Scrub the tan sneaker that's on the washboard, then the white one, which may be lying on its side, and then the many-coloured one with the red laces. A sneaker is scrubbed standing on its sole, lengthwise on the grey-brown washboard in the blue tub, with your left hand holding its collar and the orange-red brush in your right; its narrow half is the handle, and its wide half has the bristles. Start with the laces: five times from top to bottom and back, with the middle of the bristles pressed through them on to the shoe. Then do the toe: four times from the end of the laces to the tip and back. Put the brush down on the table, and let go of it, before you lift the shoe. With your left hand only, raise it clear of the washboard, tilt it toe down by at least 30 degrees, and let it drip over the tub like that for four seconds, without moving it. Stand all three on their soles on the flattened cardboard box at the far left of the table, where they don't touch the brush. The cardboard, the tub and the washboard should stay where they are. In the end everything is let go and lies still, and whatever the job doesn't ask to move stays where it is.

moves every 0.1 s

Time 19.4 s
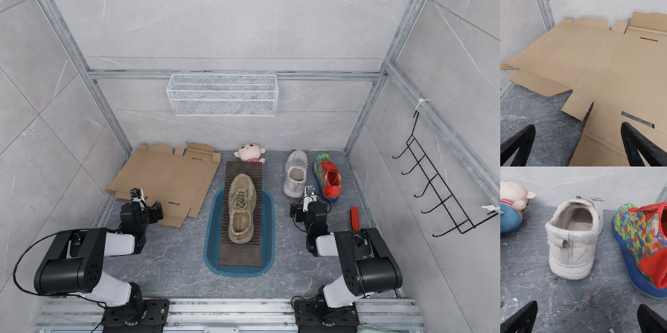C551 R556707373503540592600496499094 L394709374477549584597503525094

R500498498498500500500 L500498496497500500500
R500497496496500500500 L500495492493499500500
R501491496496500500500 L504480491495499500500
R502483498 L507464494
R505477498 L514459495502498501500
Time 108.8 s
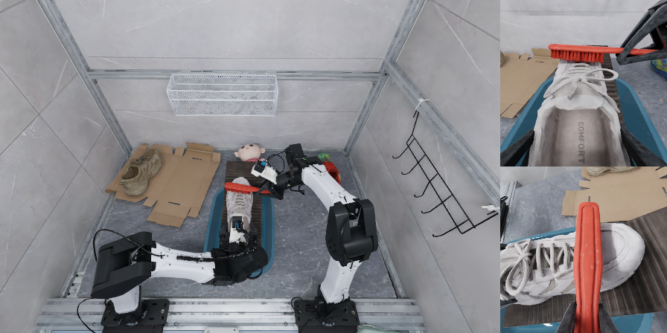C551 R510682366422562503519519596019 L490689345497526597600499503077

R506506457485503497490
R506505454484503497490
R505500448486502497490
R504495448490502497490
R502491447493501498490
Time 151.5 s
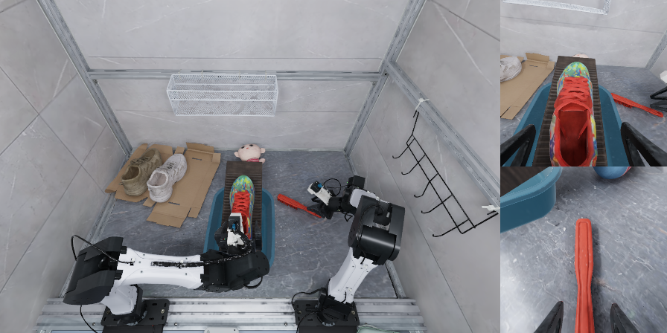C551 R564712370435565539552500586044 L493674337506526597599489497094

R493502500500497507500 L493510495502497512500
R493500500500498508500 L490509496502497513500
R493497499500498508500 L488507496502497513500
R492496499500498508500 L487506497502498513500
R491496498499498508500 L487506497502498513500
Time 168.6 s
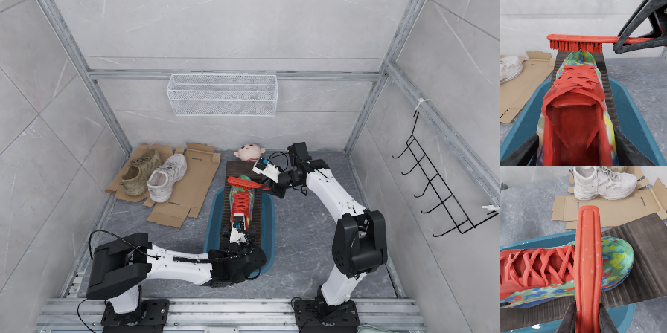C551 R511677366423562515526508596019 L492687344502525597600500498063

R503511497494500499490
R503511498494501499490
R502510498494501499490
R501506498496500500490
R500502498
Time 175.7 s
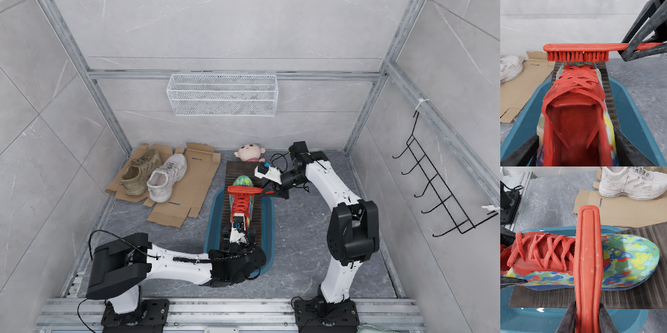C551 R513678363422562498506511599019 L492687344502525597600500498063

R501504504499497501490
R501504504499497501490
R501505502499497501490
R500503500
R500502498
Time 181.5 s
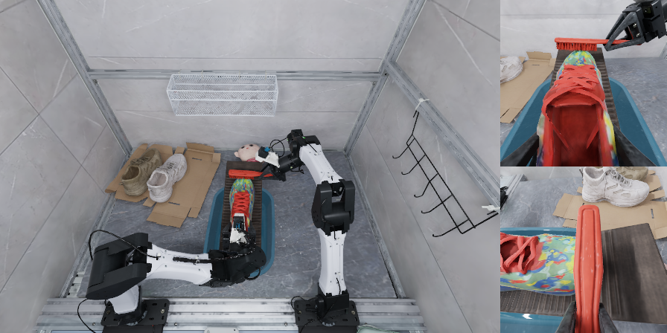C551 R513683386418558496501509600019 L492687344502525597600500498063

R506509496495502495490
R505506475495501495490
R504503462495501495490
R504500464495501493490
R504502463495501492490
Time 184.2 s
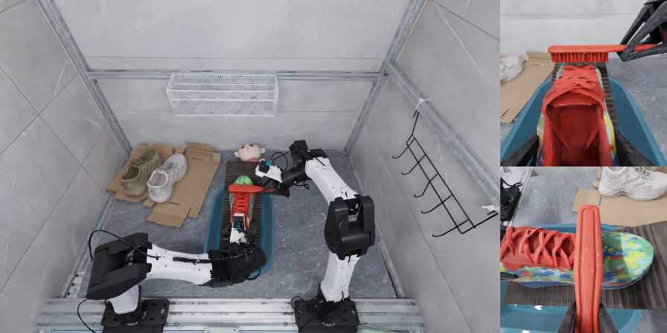C551 R514680366421562497503510599019 L492687344502525597600500498063

R501517538504499500490
R502517548501499499490
R504518551
R507517545497500498490
R510516537494501498490
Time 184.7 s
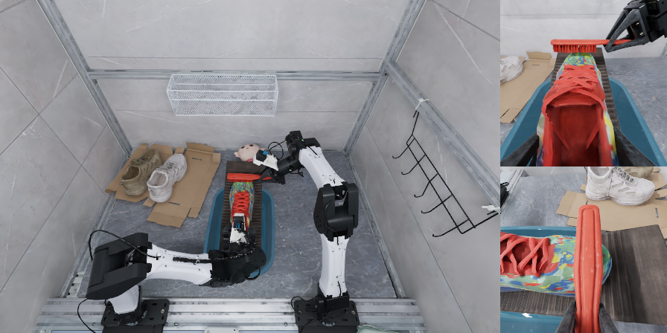C551 R512682381420560497501507600019 L492687344502525597600500498063

R509514517493501498490
R507512498493501499490
R505509476493501499490
R504505462493500499490
R504502450493500497490
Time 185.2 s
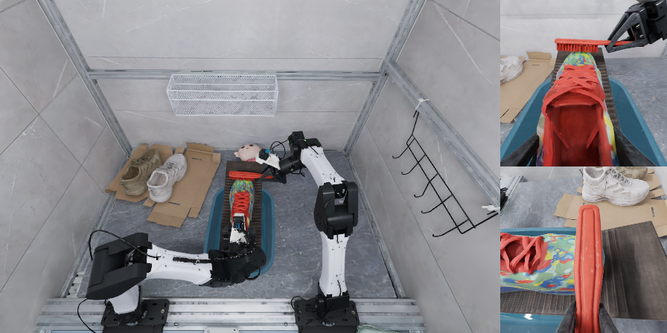C551 R514682380418558497503510599019 L492687344502525597600500498063

R503503447493500495490
R501505463495499496490
R500500468497499495490
R501495471498498496490
R510484474498499496490
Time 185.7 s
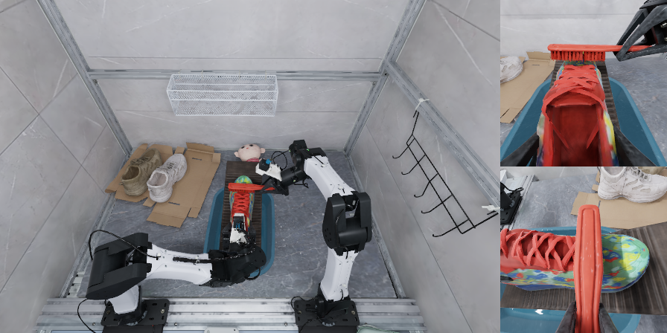C551 R514680366420560495503513599019 L492687344502525597600500498063

R517475479498500497490
R526477500501505498490
R532482517505509499490
R537488528506513500490
R537492530506514500490
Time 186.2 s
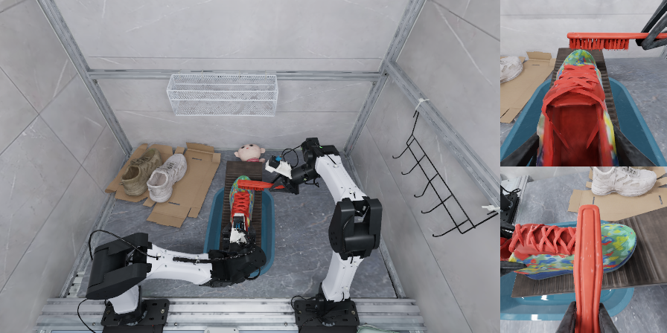C551 R523675367421561502512513598019 L492687344502525597600500498063

R536492532507514500490
R535492532507514500490
R536492533507515500490
R536492534507515500490
R537493536507515499490
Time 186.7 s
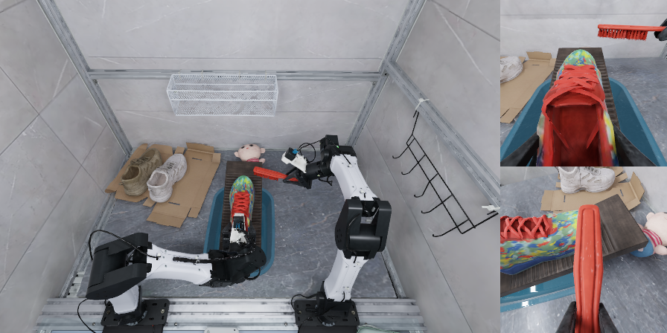C551 R536675376423561519530509595019 L492687344502525597600500498063

R537495537508515499490
R535503537508514499490
R533512537508513499490
R525527529506509500490
R519541522503506500490
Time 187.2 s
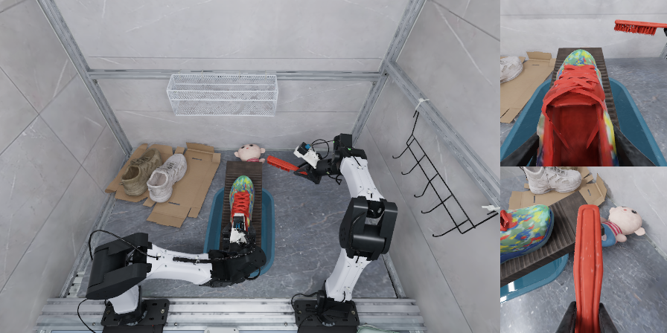C551 R547677385428559535545501590019 L492687344502525597600500498063

R512548517502504500490
R509549515502503499490
R509546514503503499490
R509545514504502499490
R509546514504502499490
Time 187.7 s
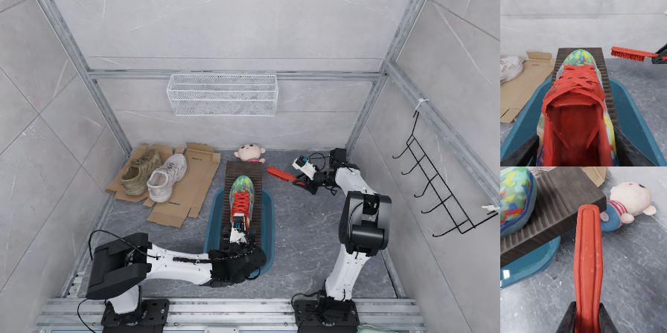C551 R548693386428560536546502589019 L492687344502525597600500498063

R509547513504502499490
R509547512503502499490
R509545512503502499490
R508533511503502500490
R508529509503502500490
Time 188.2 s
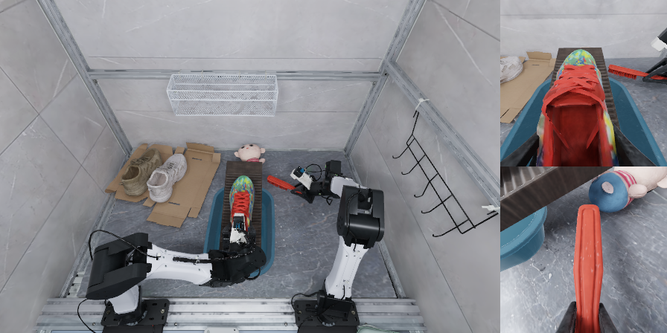C551 R548711387429560536547502588019 L492687344502525597600500498063

R507526507
R506527506501502500490
R505527504
R505521504
R505518504
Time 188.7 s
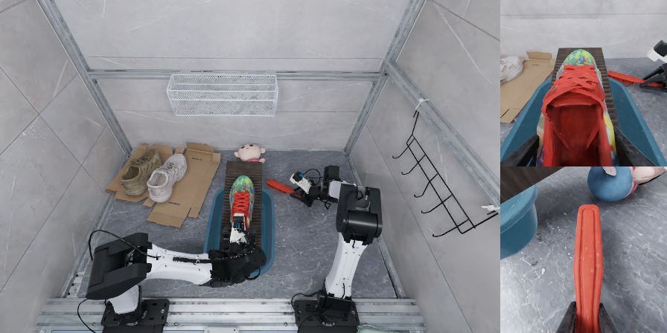C551 R548717387429560537548502588019 L492687344502525597600500498063

R505516504500501500490
R505518503
R505520501
R505520501498501500490
R505520501
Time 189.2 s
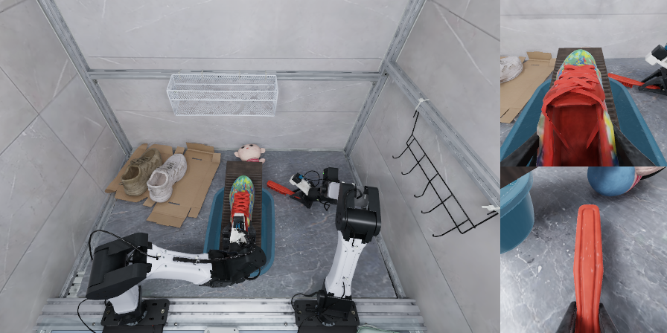C551 R548720387429560537548502588019 L492687344502525597600500498063

R505516502
R505513502
R505511502
R505511502
R505511501
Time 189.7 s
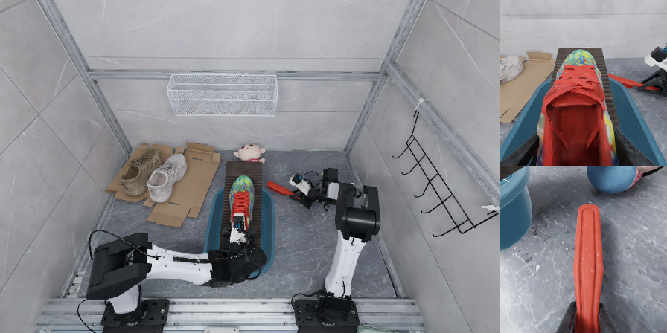C551 R548721387429560537548502588019 L492687344502525597600500498063

R505511501
R504509501
R503506501
R501502501
hold
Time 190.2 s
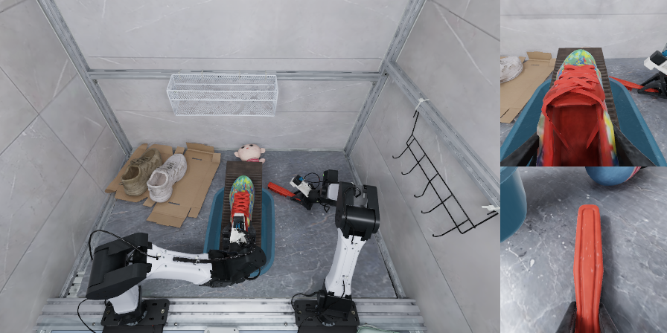C551 R550724387429560537549503587019 L492687344502525597600500498063

hold
hold
hold
R500500500500500500522
R500500500500500500522
R500500500500500500519
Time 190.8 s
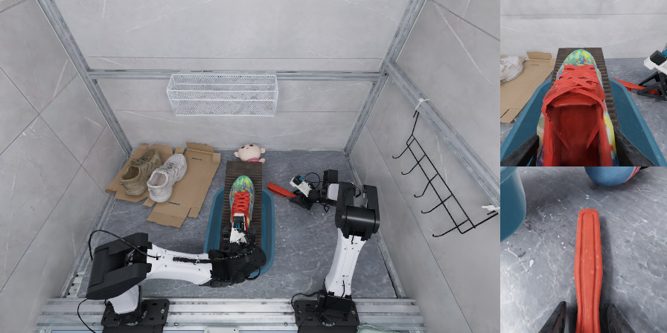C551 R550724388429560537549503587039 L492687344502525597600500498063

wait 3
R500497498
R500493497498500501500
R500489497 L499494499499500503490
R500485497 L497488499498500505490
R500478498500500500508 L496478498495502506490
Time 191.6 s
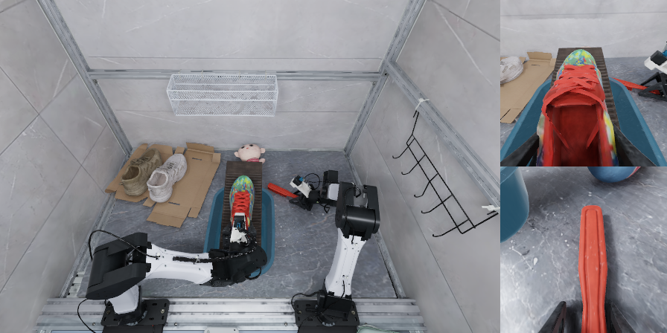C551 R550724386429561535549506587041 L492686344502526597600502498063

R500471499501500500508 L494469496492503506490
R500465500503500500511 L492462496486504503490
R500461501503499500507 L491456496481504499490
R501462500503499500517 L491454497477504495490
R501463498503500500513 L489457497475505495490
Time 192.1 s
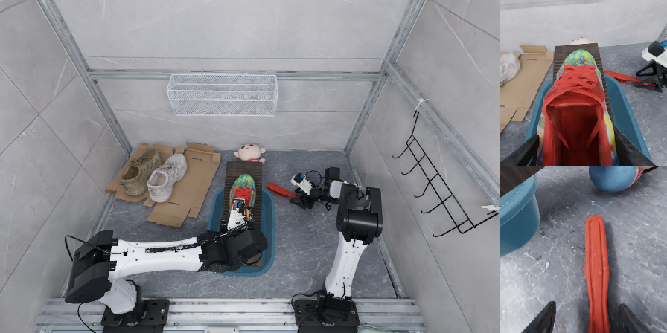C551 R549718385429561535549507587062 L491673345507546589600503491063

R500463496503500500519 L489464497473505495490
R500462496504499500513 L490469496472506495490
R500466495503499500515 L491471496472507495490
R500471496503499500509 L493472495472508494490
R500472498503499500513 L495475496472508494490
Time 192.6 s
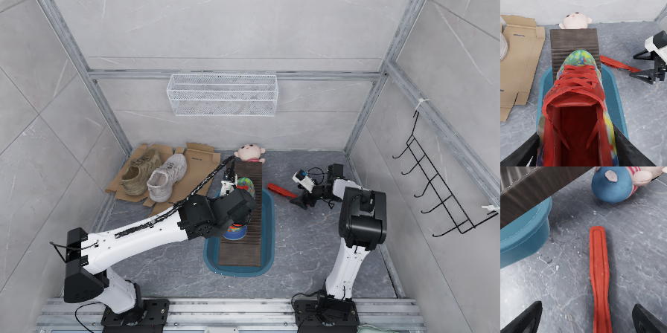C551 R550711383429561535549507587085 L488662347513570570599494488063

R500471499504499499509 L498480496472509495490
R500473501505499499505 L500487496471510496490
R500475502505499499500 L500491494471511497490
R500478503505499499500 L502492495477509496490
R500480504505500500500 L505492496485508495490
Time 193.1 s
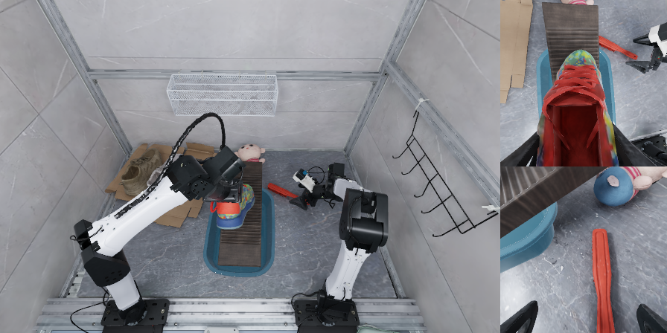C551 R550709382429561535549507587094 L485656352520589542598484489063

R500480504505500500500 L507492496490506495490
R501480504505500500500 L509492498494505495490
R500482504505499500500 L510490501496504494490
R500488503 L509489503497504494490
R500496501 L509488504498503494490
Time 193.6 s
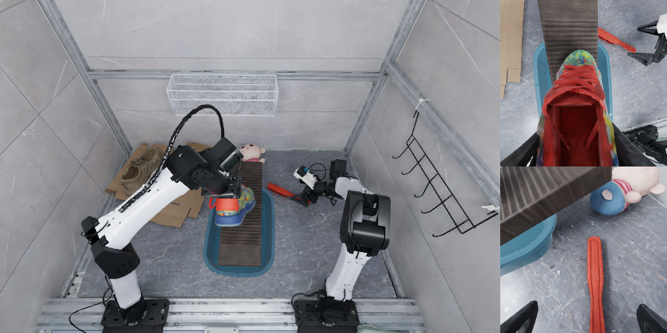C551 R550704383430560538549502587094 L484655352522591534598481489063

L510488505498503494490
R499501499 L510491503499503495490
R498501499 L509493500499503495490
L508494498499503496490
L508494498500503496490
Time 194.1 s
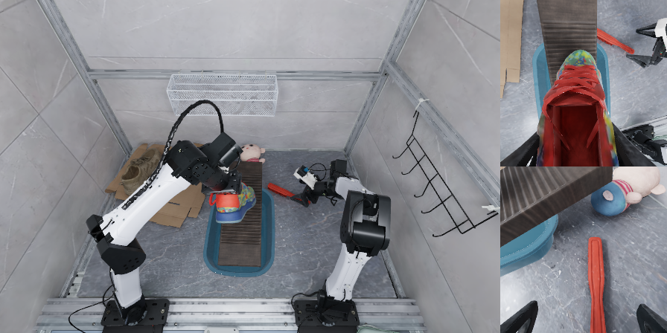C551 R550704383429560537548503587094 L485654354523592533597480489063

L509493499500503495490
L510493500501503495490
L509493500501503495490
L507494501501502496490
L506496502501501497490
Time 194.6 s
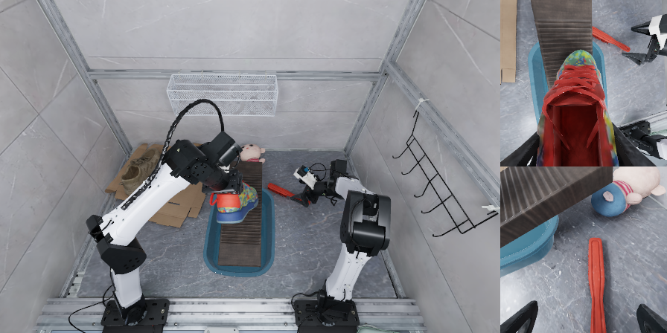C551 R550704383429559537548503588094 L486653353526591531597477487063

L504497502
L503499502
L502500501
hold
hold
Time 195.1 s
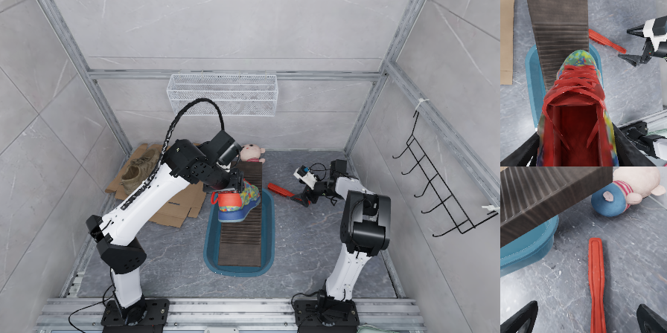C551 R550704383429559537548503588094 L487652354527591532596476487063

hold
hold
hold
hold
hold
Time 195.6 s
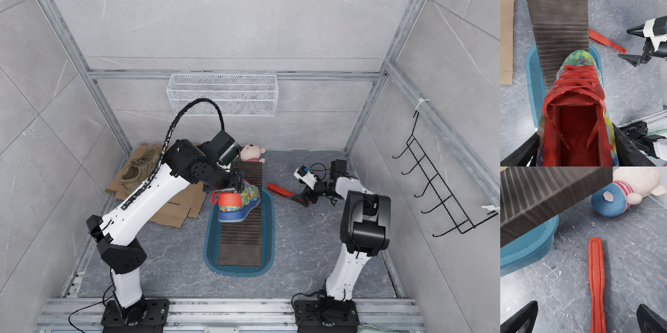C551 R550704383429559537548503588094 L487652354527591532596476487063

hold
hold
hold
hold
hold
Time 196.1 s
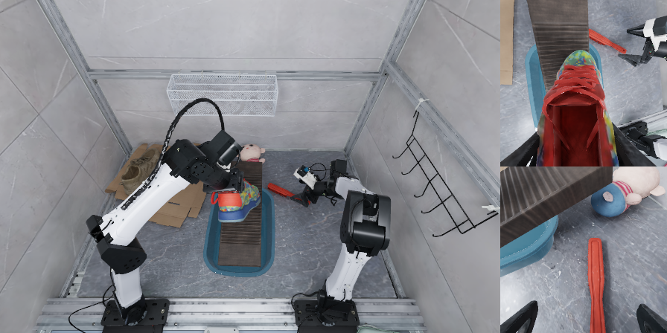C551 R550703383429559537548503588094 L487652354527591532596476487063

hold
hold
hold
hold
hold
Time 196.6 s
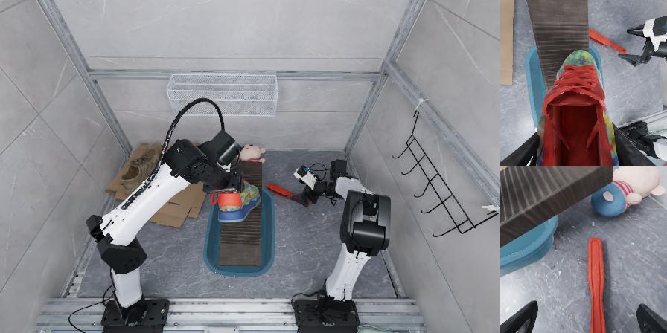C551 R550704383429559537548503588094 L487652354527591532596476487063

hold
hold
hold
hold
hold
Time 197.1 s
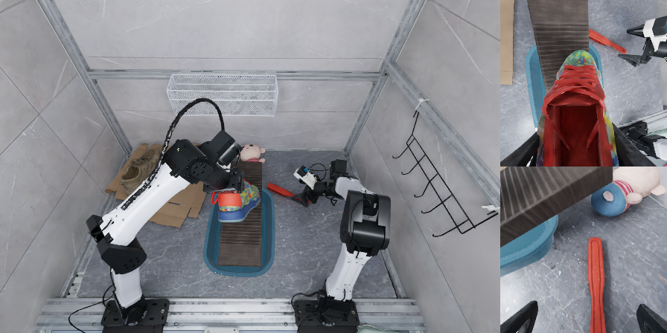C551 R550704383429559537548503588094 L487652354527591532596476487063

hold
hold
hold
hold
hold
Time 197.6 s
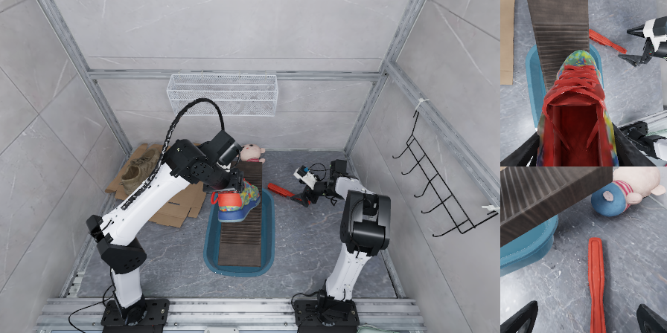C551 R550704383429559537548503588094 L487652354527591532596476487063

hold
hold
hold
hold
hold
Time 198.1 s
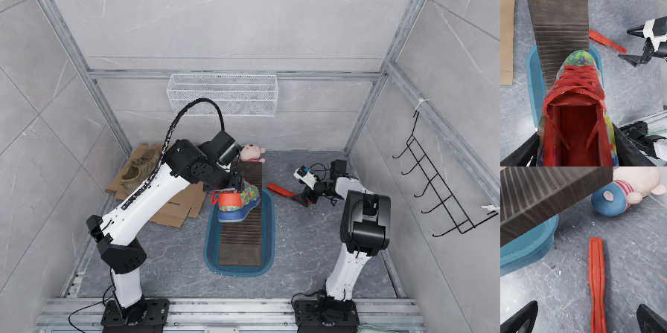C551 R550704383429559537548503588094 L487652354527591532596476487063

hold
hold
hold
hold
hold
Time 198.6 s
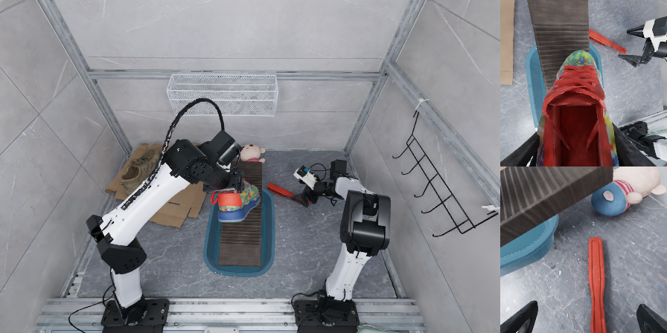C551 R550704383429559537548503588094 L487652354527591532596476487063

hold
hold
hold
hold
hold
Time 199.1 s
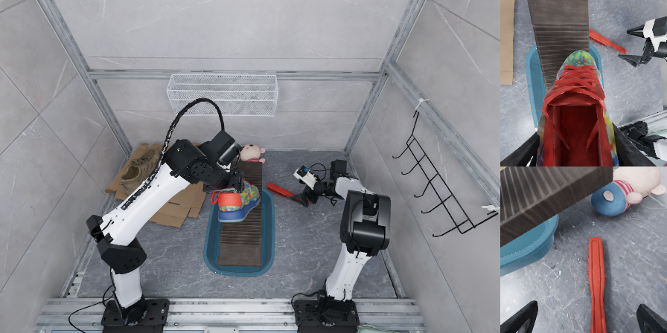C551 R550704383429559537548503588094 L487652354527591532596476487063

hold
hold
hold
hold
hold
L499495507508498498490
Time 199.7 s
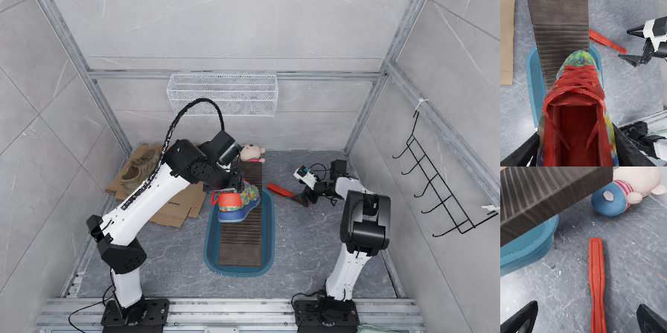C551 R550704383429559537548503588094 L487653354527591532596476487063

L498490513516496496490
L489483516524495494490
L482468515531495491490
L474459518535498490490
L470457524536499491490
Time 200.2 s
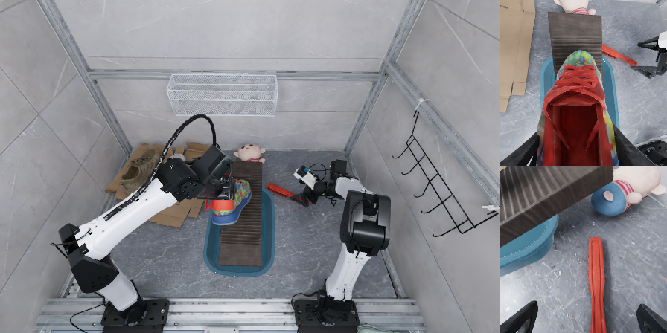C551 R550704383429559537548503588094 L479657356524583550597480487063

L470464532532501494490
L470471538528501497490
L471475542526502498490
L473474541526503499490
L474473539526504498490
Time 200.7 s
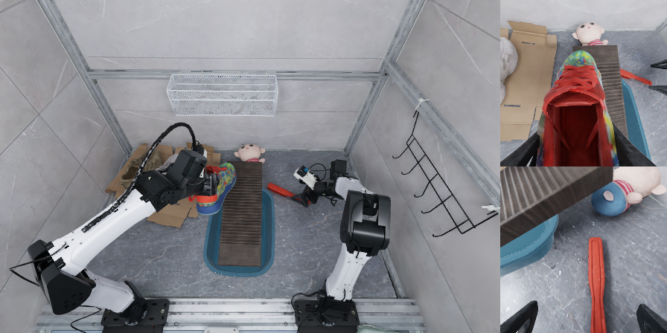C551 R550704383429559537548503588094 L464658367521572566598486484063

L477471538527504496490
L480473536527505495490
L482476535527505496490
L484480533526505496490
L486481532526505496490
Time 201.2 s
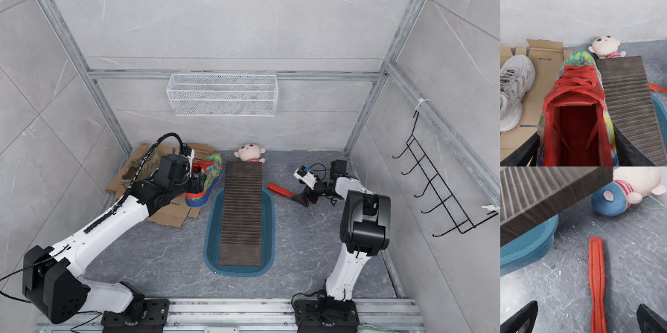C551 R550704383429559537548503588094 L452667378519564575598491482063

L487481531527505496490
L488480531528505496490
L488478531529506496490
L488477533529506496490
L489478534529505496490
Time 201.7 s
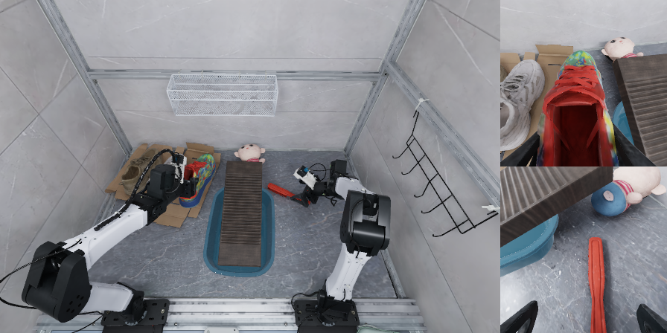C551 R550704383429559537548503588094 L443677384519556581598494481063

L490482535528505497490
L490488531525505498490
L491488527523505499490
L496479522521505498490
L499474519520505498490
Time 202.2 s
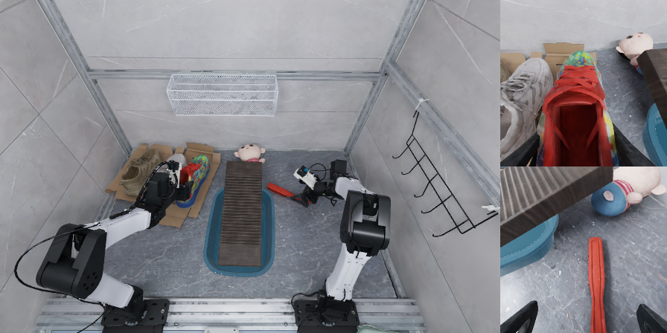C551 R550704383429559537548503588094 L435690391518550585598497481063

L501472517519504498490
L501474515518504498490
L500478513516503498490
L500478512514503498490
L501476512514503498490
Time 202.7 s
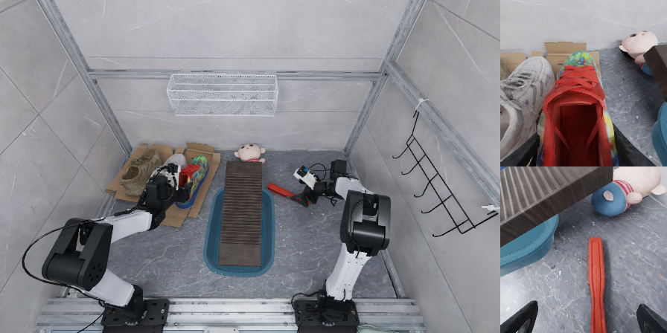C551 R550704383429559537548503588094 L433694392518548586598497481063

L501473513515504499490
L502474512515504499490
L501475512514504499490
L502476511514503499490
L503473511514503498490
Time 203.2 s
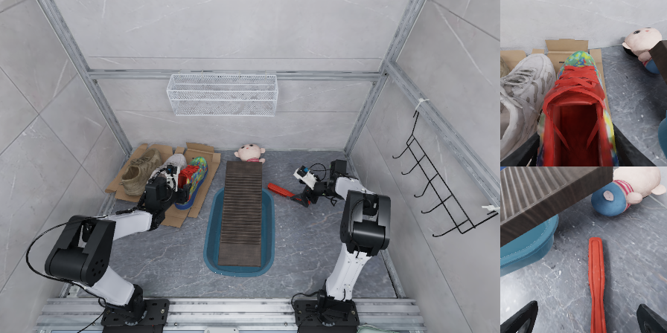C551 R550704383429559537548503588094 L432697393518548586598498481063

L504471511514503498490
L504468512514503498490
L504468512514503498490
L504468512514503498490
L504468512514503498490
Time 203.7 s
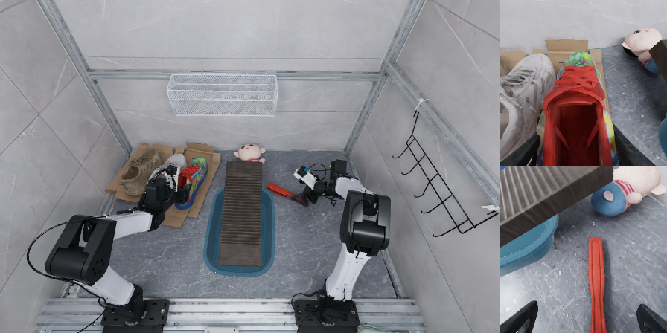C551 R550704383429559537548503588094 L432696393519546587598498480063

L504469511513503499490
L504473510512502499490
L503477508510502499490
L502480507508501499490
L501486505506500499490
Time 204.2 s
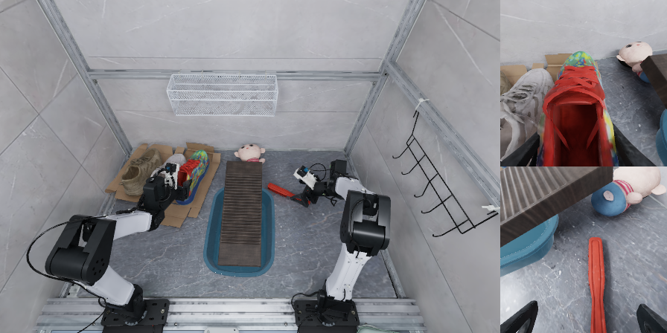C551 R550704383429560537548503588094 L433691395521538590597498477063

L500490503503500499490
L500494502
L500496501
L500496501
L500496501
L500497501
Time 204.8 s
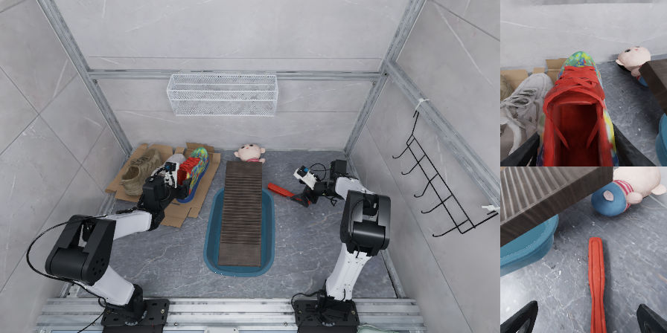C551 R550704383429559537548503588094 L433689396522536591597499477063

hold
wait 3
L498506501498499501490
L497512502496498501490
L496520505494497501490
L494529507492496502490
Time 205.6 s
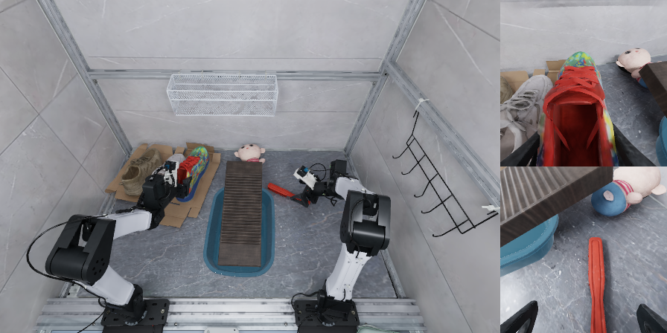C551 R550704383429560537548503588094 L433689397522536591597499477063

L494536507491496502490
L494540506491496502490
L495536502493497502490
L496529501495498501490
L497521501497498501490
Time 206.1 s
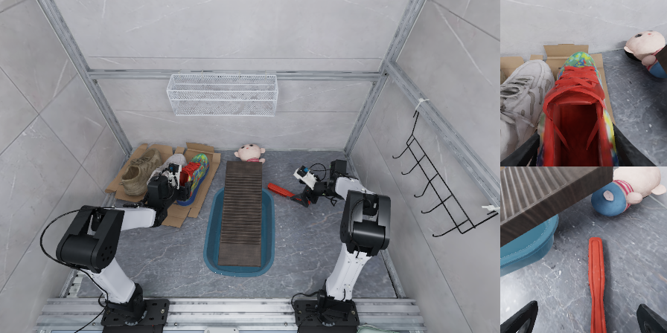C551 R550704383429560537548503588094 L432698398519544588598499479063

L497517500
L497515500499498500533
L498514499499498500533
L498515498498498501528
L496530492491498502500
